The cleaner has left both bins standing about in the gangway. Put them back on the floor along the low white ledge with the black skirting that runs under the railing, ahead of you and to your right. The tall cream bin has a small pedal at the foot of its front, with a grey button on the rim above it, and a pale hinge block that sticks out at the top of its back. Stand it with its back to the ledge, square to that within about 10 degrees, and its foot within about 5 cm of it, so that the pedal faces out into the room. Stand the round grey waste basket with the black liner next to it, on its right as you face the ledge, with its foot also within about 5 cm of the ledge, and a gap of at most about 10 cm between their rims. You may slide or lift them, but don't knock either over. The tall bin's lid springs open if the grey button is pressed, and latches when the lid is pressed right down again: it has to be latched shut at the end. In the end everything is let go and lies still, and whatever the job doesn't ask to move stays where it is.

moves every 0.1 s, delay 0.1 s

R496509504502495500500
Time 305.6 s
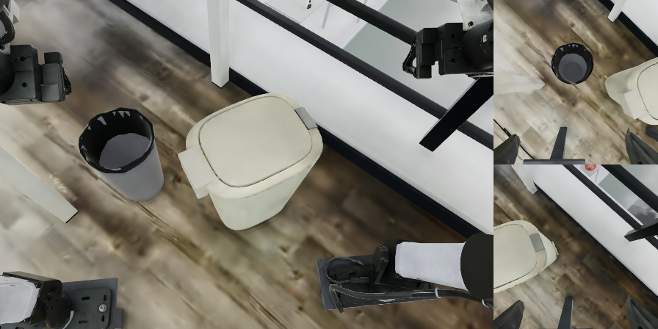C563 R579600348497586551600499508092 L428603334497588547600498509092

R492518508503490501500
R484535514506479502500
R476545518510469503500
R470554518511462503500
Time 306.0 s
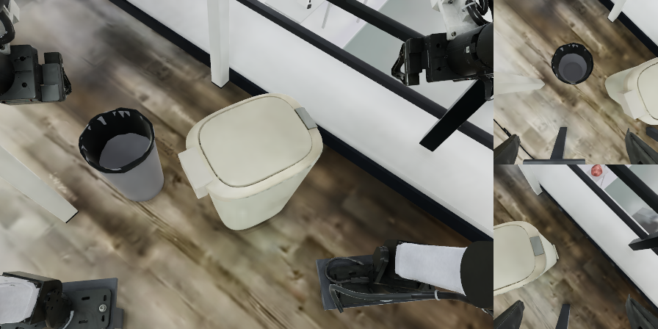C563 R577609353491583555598498519092 L428603334497588547600498509092

R467557518511458504500
R466556518512456504500
R465557520513455504500
R464561521513455505500
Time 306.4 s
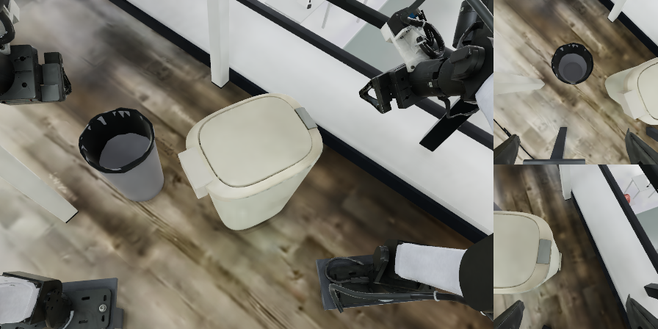C563 R567632362464575556581495559092 L428603334497588547600498509092

R464561520513455505500
R459555525512461505500
R454550530511467504500
R456535526507478504500
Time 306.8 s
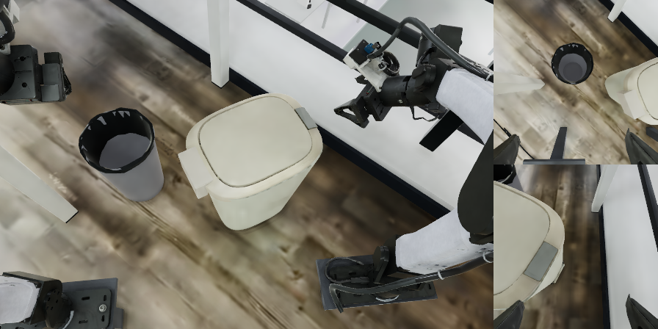C563 R558653373443568545553489584092 L428603334497588547600498509092

R463522521504486503500
R478503516504493503500
R487493513504496503500
R493490509504498503500
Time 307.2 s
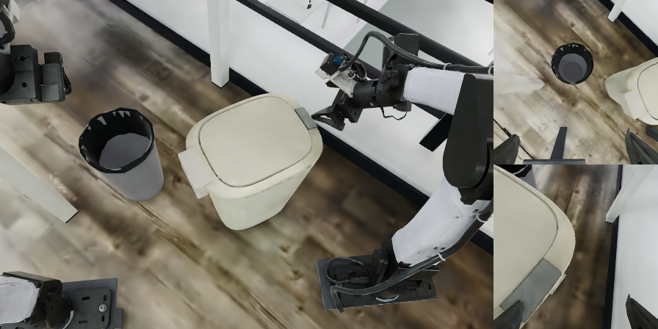C563 R550661376438567540545489589092 L428603334497588547600498509092

R493490509504498503500
R494491507503498502500
R494492506502498502500
R494493505502498502500
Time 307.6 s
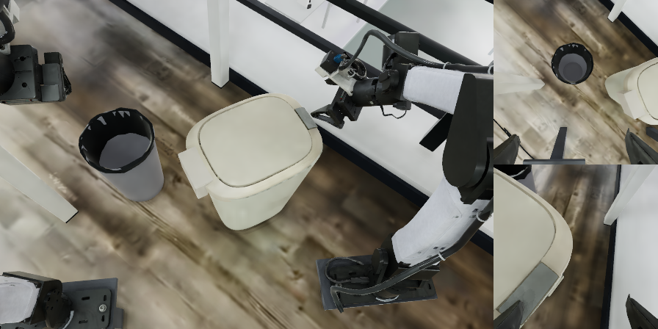C563 R550660378437566541544487589092 L428603334497588547600498509092

R496496503
R498499501
hold
hold
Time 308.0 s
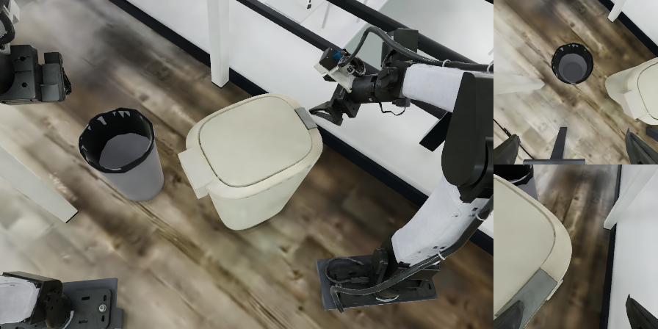C563 R549659378435565540543487589092 L428603334497588547600498509092

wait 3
R500510501
R500519501
R500526498
R501531492496500500500
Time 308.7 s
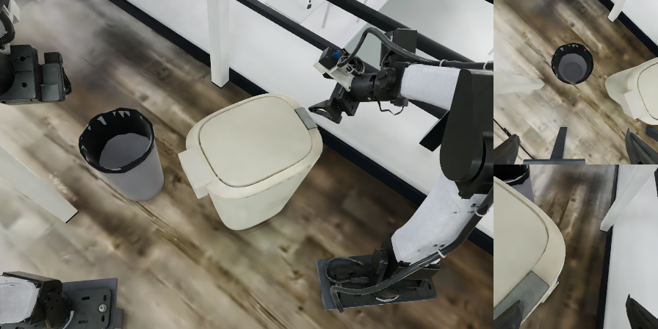C563 R549661381435563543543483589092 L428603334497588547600498509092

R501526488495500500500
R501518487495500500500
R501511489497500500500
R501510490497500500500
